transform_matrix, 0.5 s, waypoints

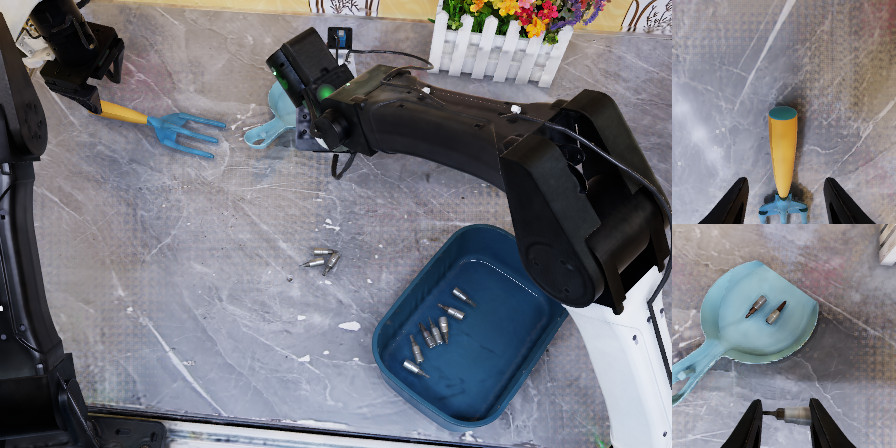R 433 50 88, 65 7 -76, 8 -100 -2, 33. L 492 403 59, 11 -3 -99, 97 -23 11, 55. Camera -118 -4 726, 52 5 -85, 9 -100 -1
right matrix: 0.756 0.082 0.649 0.433 0.047 -0.996 0.072 0.050 0.653 -0.024 -0.757 0.088; gripper: 0.033
left matrix: 0.233 0.967 0.108 0.492 0.973 -0.230 -0.033 0.403 -0.007 0.112 -0.994 0.059; gripper: 0.055

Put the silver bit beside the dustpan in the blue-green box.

right matrix: 0.785 0.169 0.596 0.368 0.126 -0.985 0.115 -0.010 0.606 -0.015 -0.795 0.109; gripper: 0.000
left matrix: 0.233 0.967 0.107 0.492 0.972 -0.231 -0.032 0.403 -0.007 0.112 -0.994 0.059; gripper: 0.056
